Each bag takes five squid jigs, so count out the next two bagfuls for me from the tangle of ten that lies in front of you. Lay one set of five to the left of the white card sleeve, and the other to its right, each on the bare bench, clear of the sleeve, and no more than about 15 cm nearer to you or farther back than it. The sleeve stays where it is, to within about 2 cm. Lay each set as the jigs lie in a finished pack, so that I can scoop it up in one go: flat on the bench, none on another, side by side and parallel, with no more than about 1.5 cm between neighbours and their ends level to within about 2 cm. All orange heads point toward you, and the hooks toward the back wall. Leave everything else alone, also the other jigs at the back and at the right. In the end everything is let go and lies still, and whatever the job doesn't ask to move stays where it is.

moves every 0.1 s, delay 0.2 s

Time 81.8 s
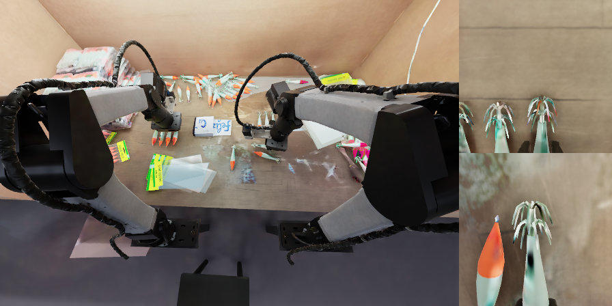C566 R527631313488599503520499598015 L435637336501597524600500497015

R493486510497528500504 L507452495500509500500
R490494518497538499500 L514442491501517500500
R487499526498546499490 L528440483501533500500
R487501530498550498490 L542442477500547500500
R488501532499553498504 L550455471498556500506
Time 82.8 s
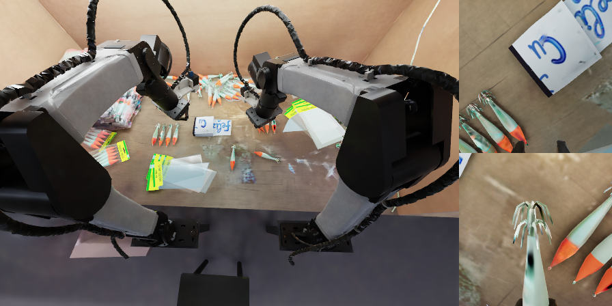C566 R516625330493599510591502543015 L456612329515598515569500427025

R497508522501538497490 L549495474500562498507
R500503517502530497490 L548501473499562498505
R502502512502519497504 L543503474498557498508
R504505508502512496500 L538501475498552498506
R505505505502506496490 L529498480498541498506
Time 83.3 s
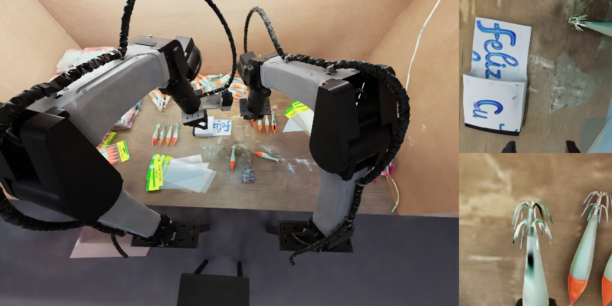C566 R512629338498599511600502500015 L475612321521598501501501400036

R504505505502503496490 L522496483498532498500
R504503505502502496504 L513499487497520498500
R504503505502501496500 L507502489497512498500
R504503505502501497490 L504502491497507498500
R504503505502501497490 L503501491497505498500
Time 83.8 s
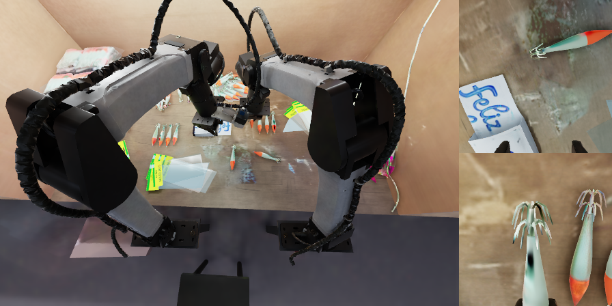C566 R512630338499599511600501496015 L483612318520598494466501406041

R503502505502501497504 L503500491497504498500
R503502503 L503501491496504498500
R501501502501500499490 L503500491496503498500
R500499502 L503501491496503498500
R500499501500500500504 L503501492496502498500
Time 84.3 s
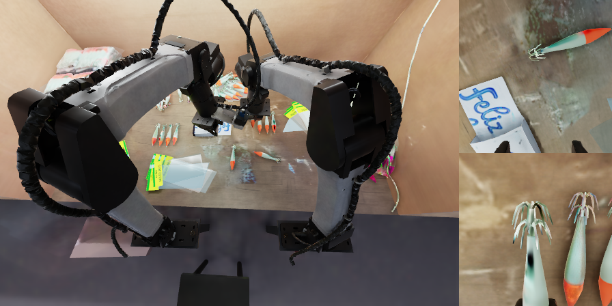C566 R514631338503599511600498495015 L483612318520598494464502407041

L502501493497502499500
R500499500500500500490 L501501494
L500501496
R499499501500500500504 L500501498
hold
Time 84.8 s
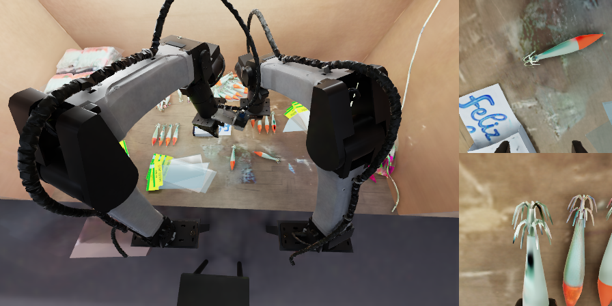C566 R514631339503599512600498495015 L484613316521597491462500408041

R499499501500500500490
hold
R500501499500500500504
hold
R502503499500501500490
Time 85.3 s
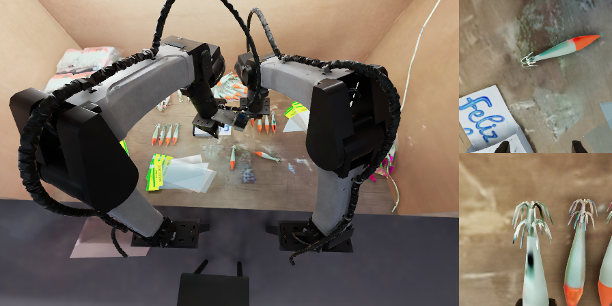C566 R513630339502599512600498495015 L484613315521597491462499408041

R503505499
R505508499500502500504
R507511498499503500500
R508513497499503500490
R508513498499503500490
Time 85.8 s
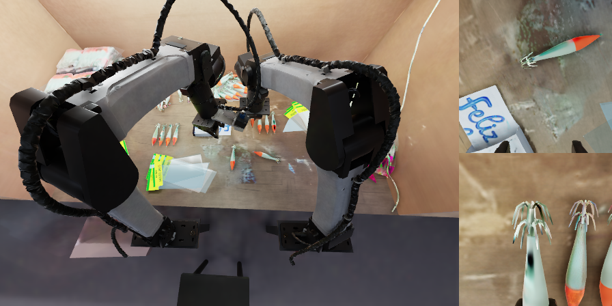C566 R513631339502599513600498494015 L484613315521597490462499408041

R506513498499502500504
R505512498
R505512498499502500490
R506512498
R506512498499501499504
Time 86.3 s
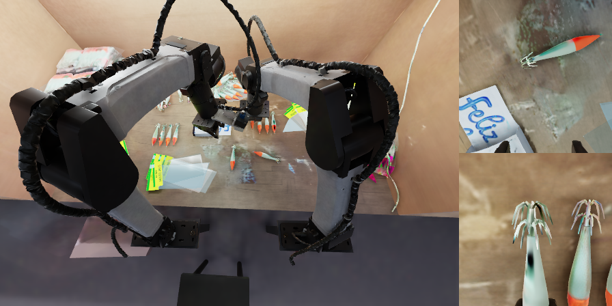C566 R513634339502599513600499493015 L484613315521597490462499408041

R506512497
R506512497498501499490
R506513497
R505511497498501500504
R505508497
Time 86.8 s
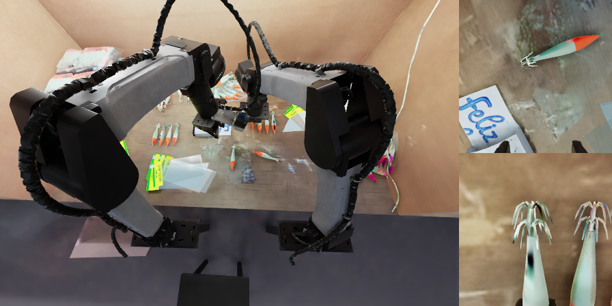C566 R513636339503599513600498493015 L484613315521597490462499408041

R506506497499501500490
R506505497
R506505496499501500504
R506504497
R505503498499501500490
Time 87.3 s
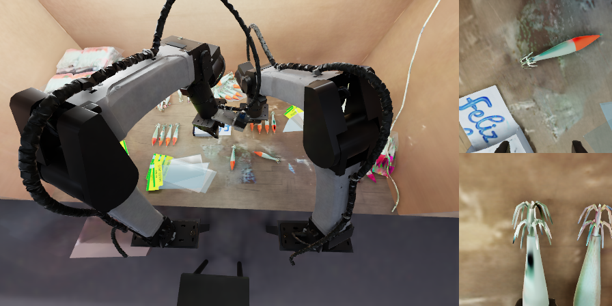C566 R513638339502599513600498493015 L484613315521597490462499408041

R503500500
R501499500500500500504
hold
R499499499500500500490
hold
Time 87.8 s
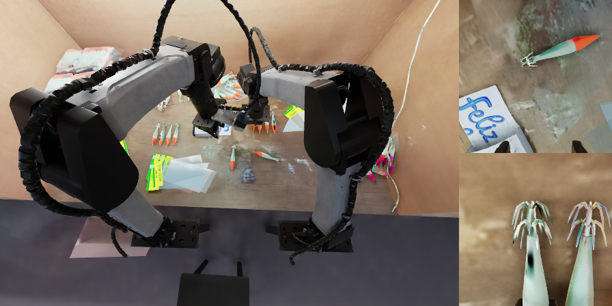C566 R515639339503599512600498492015 L484613315521597491462499408041

R499499499500500500514
hold
hold
R499499500500500500490
R500499500500500500490
